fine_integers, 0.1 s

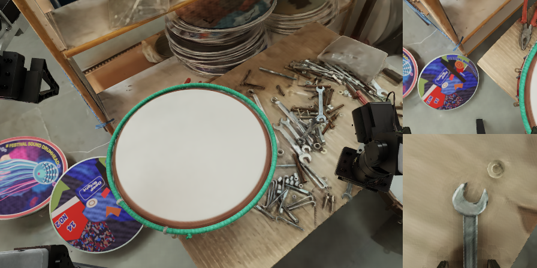R 313 -284 18, 27 -10 -96, -30 -95 2, 31. L 273 350 313, 48 0 -88, -2 -100 -2, 92. Camera -8 -26 655, 53 15 -84, 15 -98 -8
31345,-28401,1761,30138,-4653,4425,3095,27294,34992,31286,-30339,439,-7715,9220

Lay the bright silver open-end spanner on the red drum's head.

31381,-28336,908,30303,-4781,4269,3033,27297,34991,31290,-30338,439,-7719,9220
